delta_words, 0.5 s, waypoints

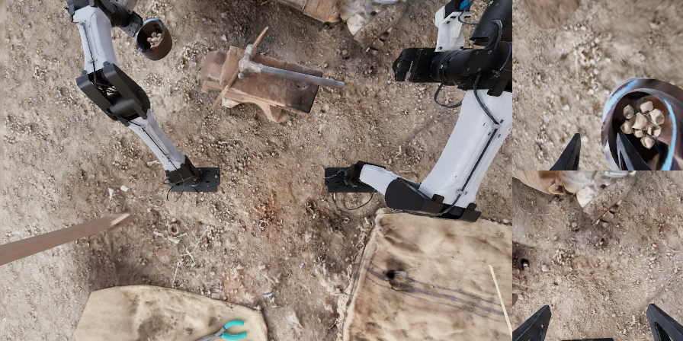R 359 551 263, 0 89 46, 100 1 -2, 95. L -460 727 532, -2 86 50, 74 35 -58, 37. Camera 851, -6 100 1, 100 6 0

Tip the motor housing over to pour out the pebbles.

L right 3 down 6 near 9 tipnear 3 ccw 1 tipright 3 open 1
